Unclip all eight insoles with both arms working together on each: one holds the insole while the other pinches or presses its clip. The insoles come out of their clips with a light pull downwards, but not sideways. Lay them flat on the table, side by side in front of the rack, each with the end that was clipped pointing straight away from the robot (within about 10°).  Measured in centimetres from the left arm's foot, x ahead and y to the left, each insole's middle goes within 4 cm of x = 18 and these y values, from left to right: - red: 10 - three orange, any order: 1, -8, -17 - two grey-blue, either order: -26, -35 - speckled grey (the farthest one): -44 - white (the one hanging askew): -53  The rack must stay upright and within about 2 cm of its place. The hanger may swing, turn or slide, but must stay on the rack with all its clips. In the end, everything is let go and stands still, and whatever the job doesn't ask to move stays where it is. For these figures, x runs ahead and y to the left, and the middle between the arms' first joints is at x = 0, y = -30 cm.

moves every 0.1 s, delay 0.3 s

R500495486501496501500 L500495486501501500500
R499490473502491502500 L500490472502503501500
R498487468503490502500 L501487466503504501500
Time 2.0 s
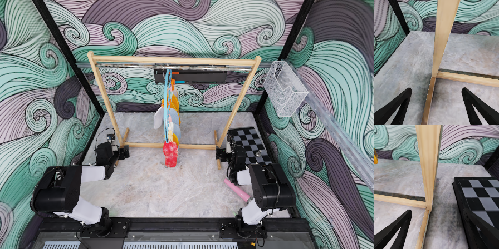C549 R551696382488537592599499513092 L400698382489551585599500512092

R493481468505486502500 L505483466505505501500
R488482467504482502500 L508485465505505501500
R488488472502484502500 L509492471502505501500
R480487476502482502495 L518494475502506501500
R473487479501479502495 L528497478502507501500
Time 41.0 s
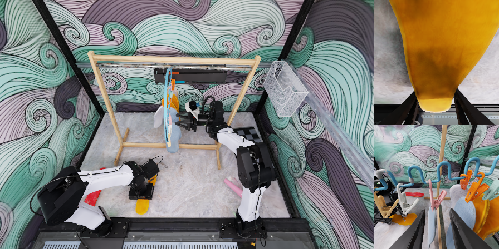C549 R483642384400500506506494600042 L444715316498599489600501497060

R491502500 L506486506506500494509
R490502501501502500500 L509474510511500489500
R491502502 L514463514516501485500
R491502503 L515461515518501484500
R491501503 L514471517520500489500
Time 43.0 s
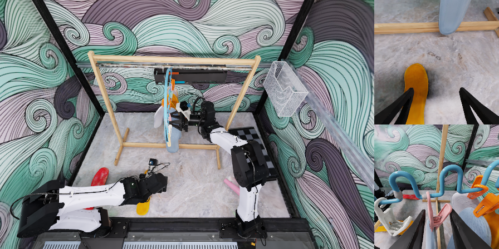C549 R474642384400500508508492599042 L462697338513570570599496486084

R501503501 L516470531536495494506
R501502501 L517466530536495493506
R500503501 L516464529535495492506
R501503501 L514462529534495490500
R501502501 L510462535529496488500
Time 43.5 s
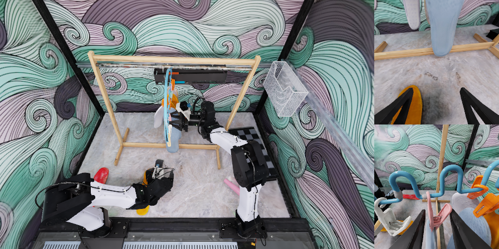C549 R474642384400500508508492599042 L469696349512539592599505485089

R501502500 L506464541525496487500
R501502500 L504464547520496486500
R501502501 L507467544515499486500
R501502501 L506473529511501488500
R501502501 L505482523507502492500
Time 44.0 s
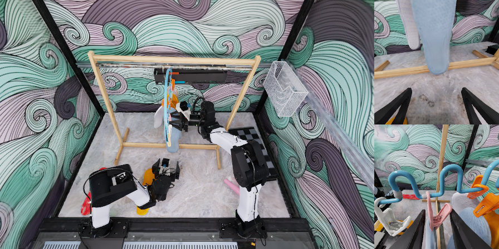C549 R474642384400500508508492599042 L474694360510515598599508489091

R501502501 L504489520505502495500
R500502500 L503492520504502495500
R500502500 L502494519503502496500
L502495516502502497500
L502495514502502497500
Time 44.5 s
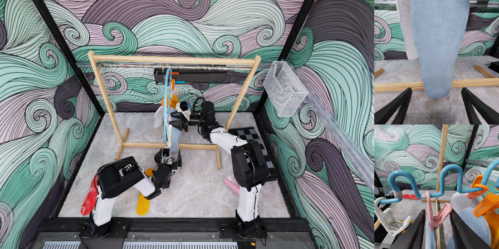C549 R474642384400500508508492599042 L476688373509505599600501491091

L502497512502501498500
L501499510
L501499509
L499500506501501499500
L498502504500500500500
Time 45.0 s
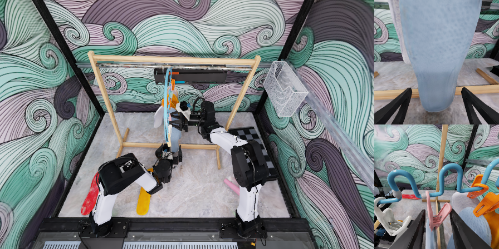C549 R474642384400500508508492599042 L477688378510505599600499490091

L498502502
L499500502
L499498502
L499497502
L498497502502500498500
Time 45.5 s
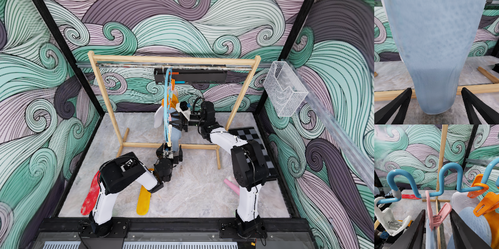C549 R474642384400500508508492599042 L477689380510507599599501490091

L498496502502500498500
L498496501502500498500
L498496502502500497500
L498496502502500497500
L498495502502500497500
L498495502502500497500
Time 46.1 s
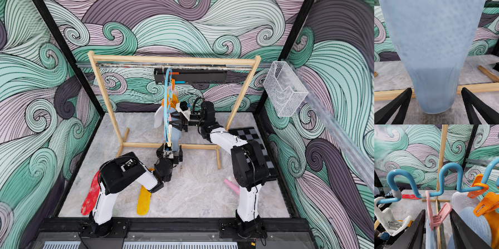C549 R474642384400500508508492599042 L477690380510507599599502490091

L498495502503500497500
L498494502503500497500
L498494502503500497500
L498494502503500496500
L498494502503500496500
L499496501501500498495
L500498500500500500495
L499498500500500500492
L500495500501500498492
L500492500503500497492
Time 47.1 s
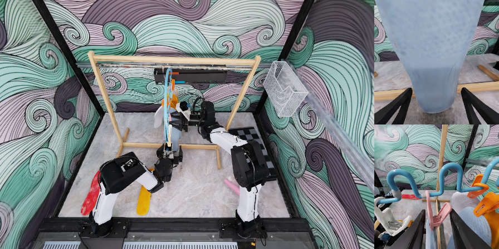C549 R474642384400500508508492599042 L477691380510509599599504490089

L500490501503500496492
L500490501503500496492
L501490501503500496492
L500489501503500496492
L501489501504500495492
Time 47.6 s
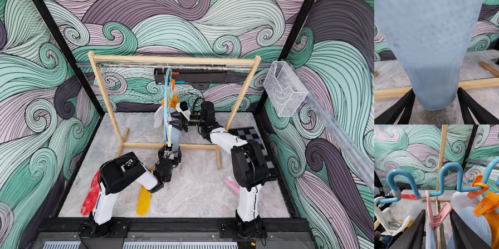C549 R474642384400500508508492599042 L477693380510511599599507490074

L500489500504500495492
L500489501504500495495
L501489501504500495495
L501489500504500495506
L501489501504500495500
